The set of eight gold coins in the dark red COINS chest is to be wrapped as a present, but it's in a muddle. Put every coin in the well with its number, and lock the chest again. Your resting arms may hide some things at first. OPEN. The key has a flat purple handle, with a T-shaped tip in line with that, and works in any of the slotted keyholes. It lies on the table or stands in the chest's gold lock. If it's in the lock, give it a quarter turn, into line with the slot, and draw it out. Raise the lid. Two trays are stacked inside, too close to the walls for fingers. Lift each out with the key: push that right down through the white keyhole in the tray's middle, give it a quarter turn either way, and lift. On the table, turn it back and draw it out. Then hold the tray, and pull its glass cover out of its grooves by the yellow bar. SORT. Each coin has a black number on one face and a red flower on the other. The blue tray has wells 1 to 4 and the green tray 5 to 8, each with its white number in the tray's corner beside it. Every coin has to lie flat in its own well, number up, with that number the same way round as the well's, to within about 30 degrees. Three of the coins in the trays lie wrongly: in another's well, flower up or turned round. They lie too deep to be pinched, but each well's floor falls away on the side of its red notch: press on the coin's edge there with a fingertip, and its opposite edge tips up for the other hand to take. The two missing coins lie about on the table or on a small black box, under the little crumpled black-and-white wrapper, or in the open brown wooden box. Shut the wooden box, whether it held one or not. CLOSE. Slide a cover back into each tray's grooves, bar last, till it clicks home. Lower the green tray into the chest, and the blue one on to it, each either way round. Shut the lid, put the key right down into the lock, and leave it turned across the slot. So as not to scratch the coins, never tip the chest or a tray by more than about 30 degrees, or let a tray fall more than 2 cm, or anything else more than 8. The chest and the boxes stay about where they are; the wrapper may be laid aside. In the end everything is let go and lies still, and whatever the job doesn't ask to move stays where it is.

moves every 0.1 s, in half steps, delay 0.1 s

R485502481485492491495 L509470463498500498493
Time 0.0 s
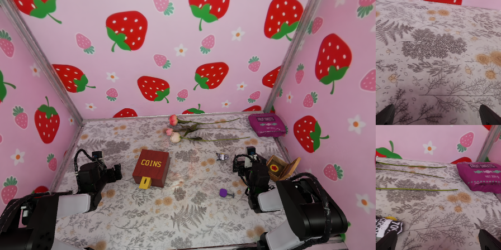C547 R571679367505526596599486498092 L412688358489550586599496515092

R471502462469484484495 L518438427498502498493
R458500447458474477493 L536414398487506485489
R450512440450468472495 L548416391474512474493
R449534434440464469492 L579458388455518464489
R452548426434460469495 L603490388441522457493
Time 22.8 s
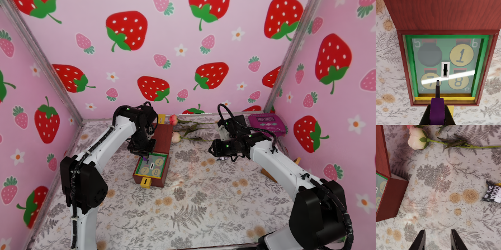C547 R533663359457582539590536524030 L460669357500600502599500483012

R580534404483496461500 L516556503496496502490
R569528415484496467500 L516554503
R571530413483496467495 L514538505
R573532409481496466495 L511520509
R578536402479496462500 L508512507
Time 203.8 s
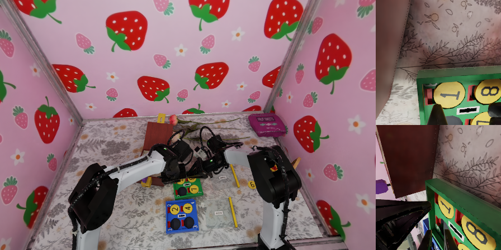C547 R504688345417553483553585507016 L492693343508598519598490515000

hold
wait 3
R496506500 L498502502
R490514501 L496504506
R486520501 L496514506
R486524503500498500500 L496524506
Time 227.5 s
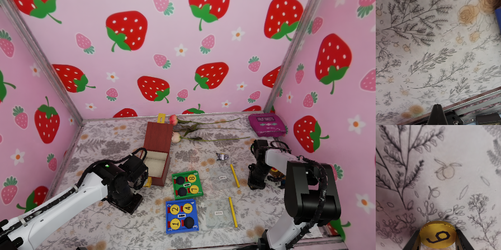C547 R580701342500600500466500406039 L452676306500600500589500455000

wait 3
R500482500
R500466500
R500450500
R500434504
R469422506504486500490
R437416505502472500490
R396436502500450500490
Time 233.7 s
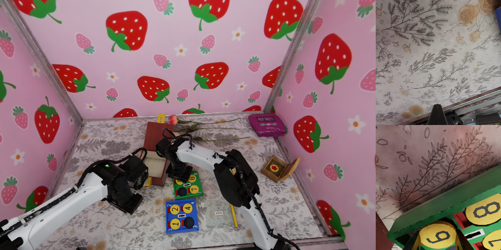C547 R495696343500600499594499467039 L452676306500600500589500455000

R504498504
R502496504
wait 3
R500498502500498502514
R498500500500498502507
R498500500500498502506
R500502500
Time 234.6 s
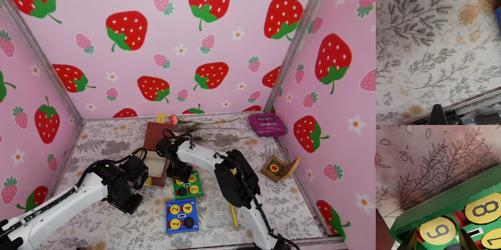C547 R495695344499600500595501468046 L452676306500600500589500455000

R500504498
R502504498
R500476498
R500446498
R500448500
R498456500
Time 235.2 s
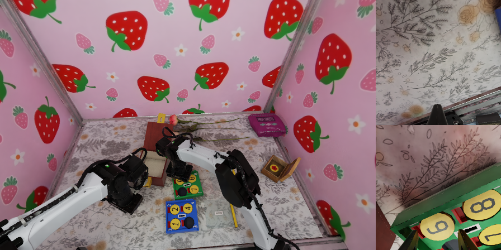C547 R494691344499600500595501468046 L452676306500600500589500455000

R504478496
R504492494
R502494496
R500494498
R498494500
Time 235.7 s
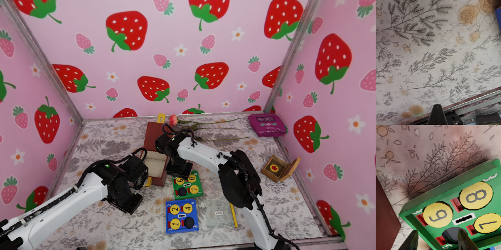C547 R495689343500600499595500468046 L452676306500600500589500455000

R498496502
hold
hold
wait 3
R498506500500472498500
R498508500500442498500
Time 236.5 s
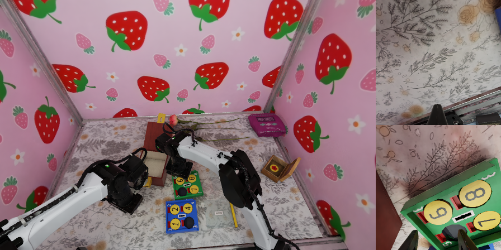C547 R495688344499600499596501473046 L452676306500600500589500455000

R498512498500418498500
R500516496500406498500
R500518496500398498500
R500520496500396498500
R500524494498394498494
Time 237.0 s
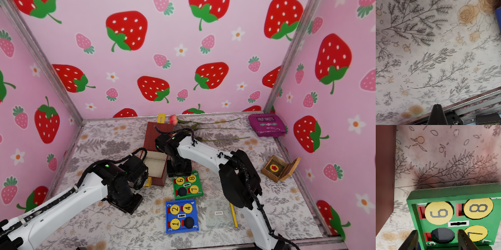C547 R495688343499600499598501521046 L452676306500600500589500455000

R500526494498392498494
R501526492498392498500
R501530492498392498500
R501532492498392498500
R501530492498392498500
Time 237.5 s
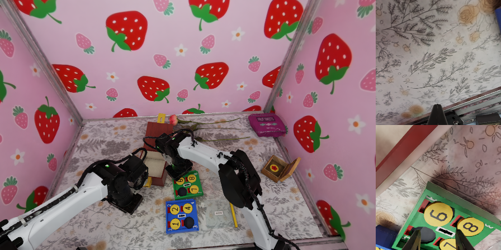C547 R496689343499600499562501579040 L452676306500600500589500455000

R501530492498392498500
R501530492498392498500
R501528492498420496500
R501526492498450496500
R501526492498472496500
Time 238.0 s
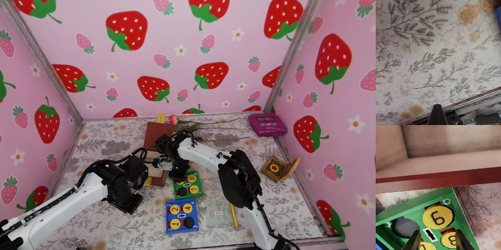C547 R496690343499600500518500598040 L452676306500600500589500455000

R503526492498486496500
R505526492498492496500
R505526492496494496500
R504520494
R500514498
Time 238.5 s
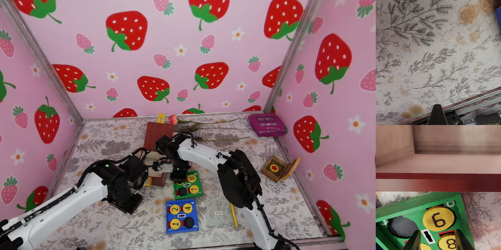C547 R496692343500600499513501599040 L452676306500600500589500455000

R502512498
R502508498
R502504498
hold
hold
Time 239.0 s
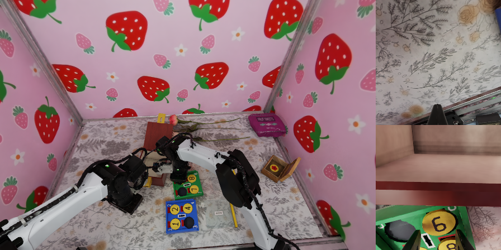C547 R497693343501600498513501599040 L452676306500600500589500455000

hold
R498504498
R496510496
R494514496
R492518495
R492512495
R492506495
R492502497
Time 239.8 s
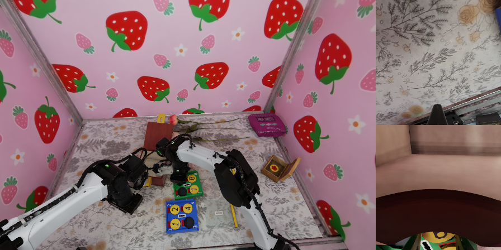C547 R497696342501600498513502599040 L452676306500600500589500455000

R494500502
R494500504
R496498506
R495496508
R493492512
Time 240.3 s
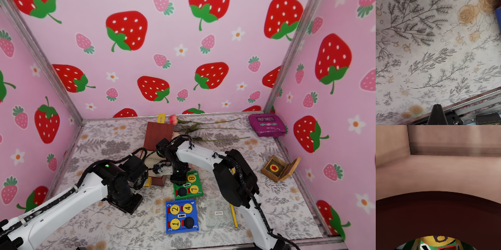C547 R497696342502600498513502599040 L452676306500600500589500455000

R495492514
R495492516
R495492514
R493492514
R493478512
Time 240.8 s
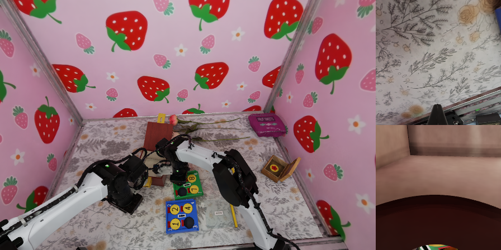C547 R497696342502600497513503599040 L452676306500600500589500455000

R493466512
R493452512
R495444510
R497454508
R502468504
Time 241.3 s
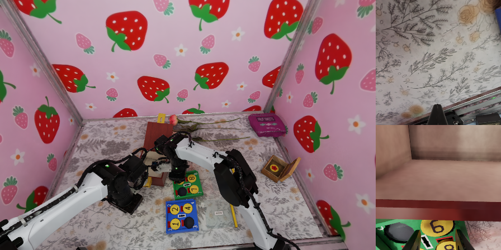C547 R495691344501600498513502599040 L452676306500600500589500455000

R506478500
R506482500
R504482502
R502482504
R500482504
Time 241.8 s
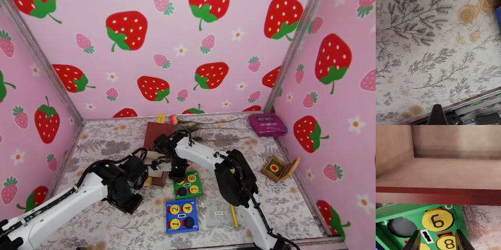C547 R496691343502600497512503599040 L452676306500600500589500455000

R500484506
R500488504
R500490502
R500492504
R500492504
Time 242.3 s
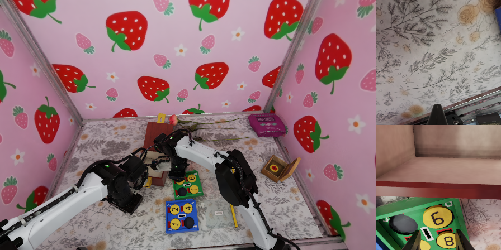C547 R496689344501600498512502599040 L452676306500600500589500455000

R500492504
R500492502
R498492502
R498494500
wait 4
R498510498500530500500
R496514496500560500500
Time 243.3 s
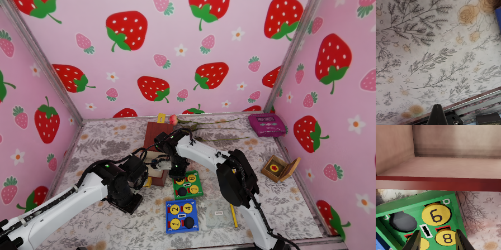C547 R495688344501600498517501598040 L452676306500600500589500455000

R494520494500586500500
R495526490500600498500
R495528490500608498500
R493528489500610500500
R491522489500582500500
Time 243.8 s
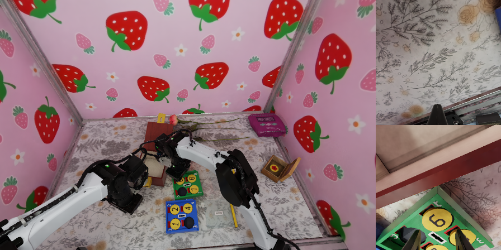C547 R495692344500600498568501574040 L452676306500600500589500455000

R491516489500552500500
R491510491500528500500
R493510491500514500500
R493510491500508500500
R493510491
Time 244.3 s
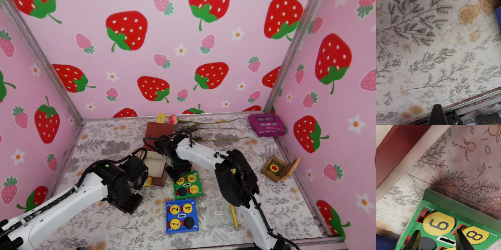C547 R494692343500600499579501562040 L452676306500600500589500455000

R495510492
R498508494
R500506498
hold
hold
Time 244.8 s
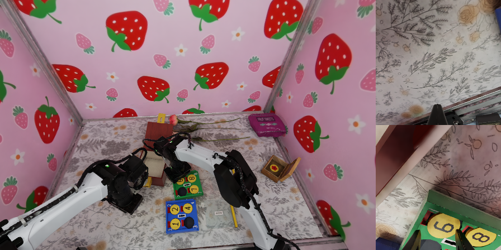C547 R494693343500600498579501561040 L452676306500600500589500455000

hold
R502506500
R504510500
R504516500
R506520502
R506520500
R506518500
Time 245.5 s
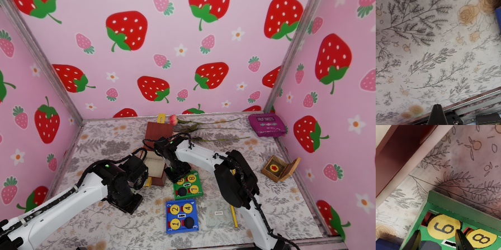C547 R494693343499600499579501561040 L452676306500600500589500455000

R510518503
R512518503
R514518505
R516518505
R517518507
R517518507
R517518507
R517518507
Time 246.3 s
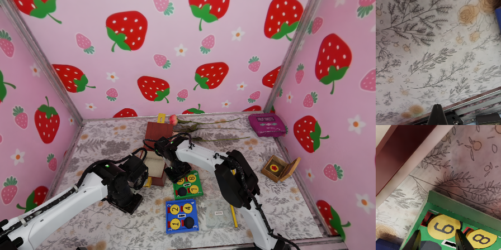C547 R494693343498600499579502561040 L452676306500600500589500455000

R517504507
R517490507
R515476509
R515464509
R511466511
R511478509
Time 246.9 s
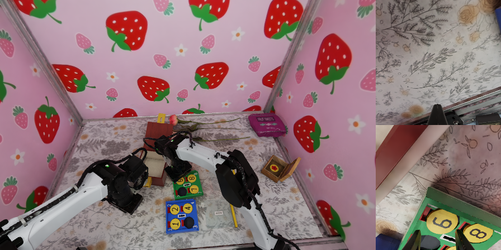C547 R494690343499600499579502561040 L452676306500600500589500455000

R514486507
R511488509
R509488511
R509488511
R507490511
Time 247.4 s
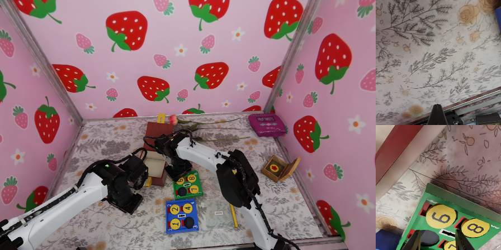C547 R495690343500600498579501561040 L452676306500600500589500455000

R504494506
R500496502
hold
hold
hold
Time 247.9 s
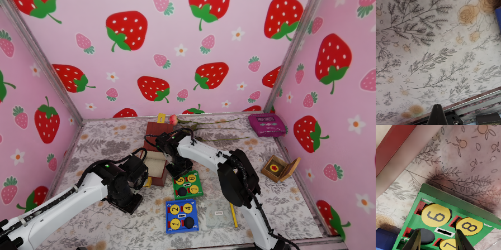C547 R496689344500600498579501561040 L452676306500600500589500455000

hold
R496506498
R494512496
R492518493
R492524493
R494524494
R495528492
R493530489
R493532487
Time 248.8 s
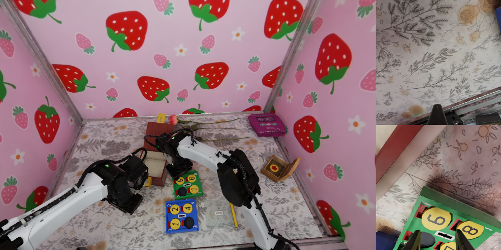C547 R495690344499600499579501561040 L452676306500600500589500455000

R495528488
R495524490
R497522490
R497522490
R497522490
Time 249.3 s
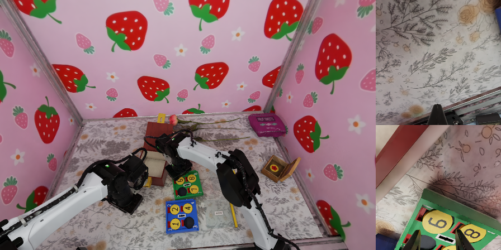C547 R495691344499600499579501562040 L452676306500600500589500455000

R497520490
R498518494
R500514496
R502512498
R502510500
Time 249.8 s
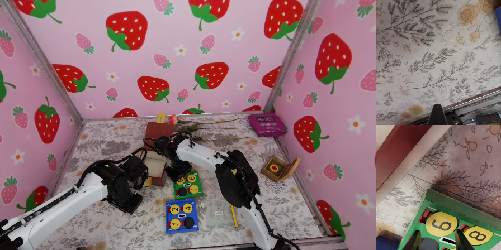C547 R494693343499600499579501561040 L452676306500600500589500455000

R502510498
R502506500
hold
hold
hold
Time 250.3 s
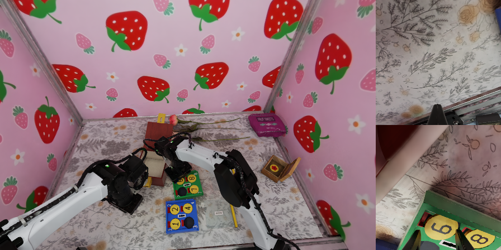C547 R494694343500600499579501561040 L452676306500600500589500455000

R500504500
R500508500
R500514500
R500516498
R500514500
R500514498
R504512498
R508512501
R510514503
R512512503
R514512505
R514512503
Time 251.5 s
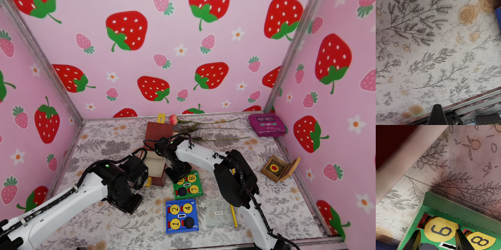C547 R494694343500600499579501561040 L452676306500600500589500455000

R512512503
R512512503
R512498503
R512484503
R512470503
R510456505
R508458507
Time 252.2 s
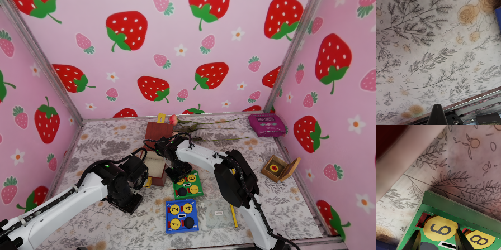C547 R495693343501600498579500561040 L452676306500600500589500455000

R506466506
R508478505
R508480505
R506480506
R504480506
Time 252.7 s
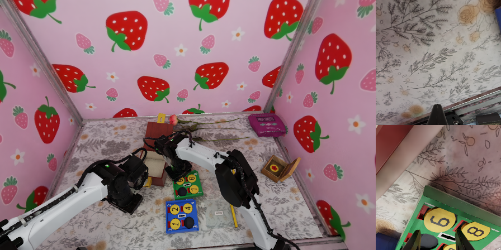C547 R495691343501600498579500561040 L452676306500600500589500455000

R503480508
R500482506
R498486504
R496488500
R496488500
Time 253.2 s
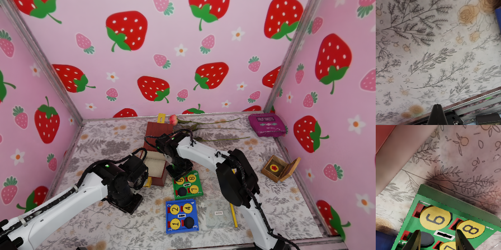C547 R496690344501600498579500561040 L452676306500600500589500455000

R496488502
R496492502
R498496500
hold
hold
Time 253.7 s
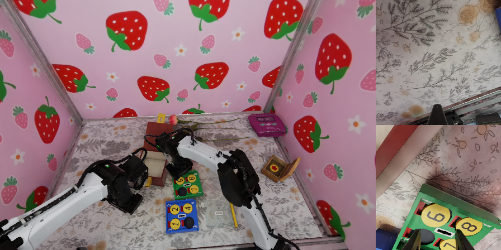C547 R496689344500600499579501561040 L452676306500600500589500455000

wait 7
R499506490500528500487
R495508484502556500487
R492510477502580500484
R484510477504592500491
R480510474506598502486
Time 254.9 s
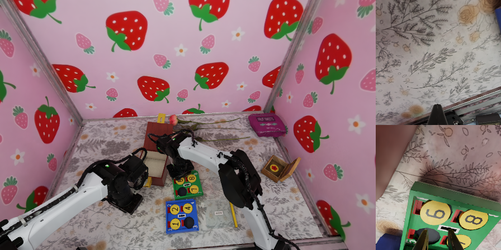C547 R496690341501600498593500537019 L452676306500600500589500455000

R482510475506602500491
R484510477508604501486
R483508481508604501490
R489516489508578501500
R494520498506550500500
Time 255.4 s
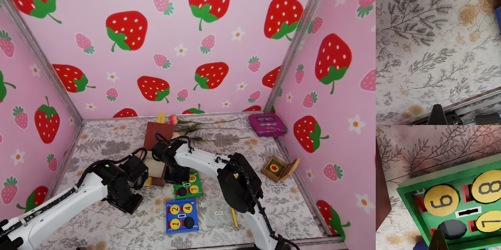C547 R493692336500600499598500479000 L452676306500600500589500455000

R498524506506528498500
R497526508506516498500
R495520508506510498500
R500518506504506496500
R500514506504504496500
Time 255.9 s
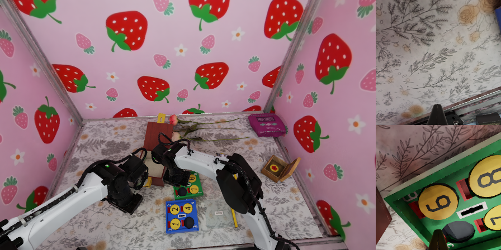C547 R492694336499600500596501471000 L452676306500600500589500455000

R500514504504504496500
R500512504504504496500
R502514502504504496500
R502512502
R500510500
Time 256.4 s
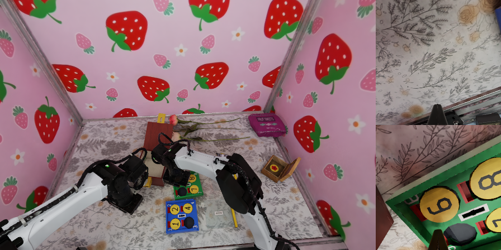C547 R493694337500600502595501469000 L452676306500600500589500455000

R500506500
R500506500
R500506500
R500506498
R500506498
R500506498
R502506498
R502504498
R500504498
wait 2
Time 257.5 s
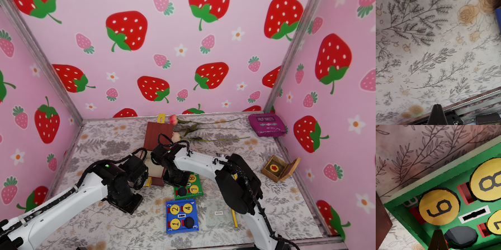C547 R492695337500600503595501469000 L452676306500600500589500455000

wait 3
R500502500
R502504502
R502504506
R503504508
R505504512
R505502516
R505500518
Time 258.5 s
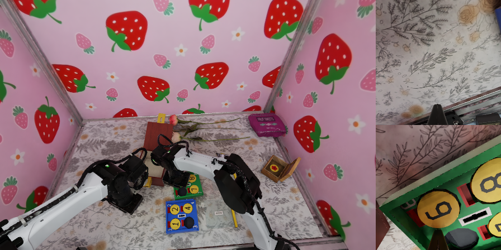C547 R493696337501600502595500469000 L452676306500600500589500455000

R502498520
R502496520
R503494518
R503494516
R503494516
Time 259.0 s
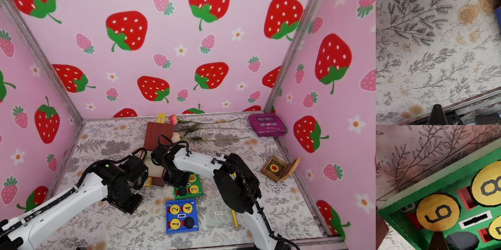C547 R493696337501600502595499469000 L452676306500600500589500455000

R503494516
R501494514
R499496508
hold
hold
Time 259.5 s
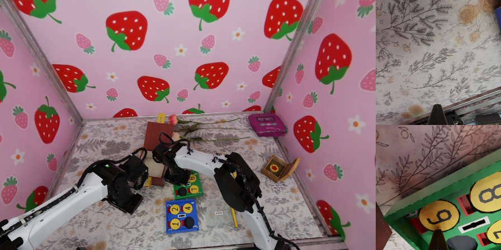C547 R493696339500600503595500470000 L452676306500600500589500455000

hold
R498484500
R498468498
R498454498
R502448496
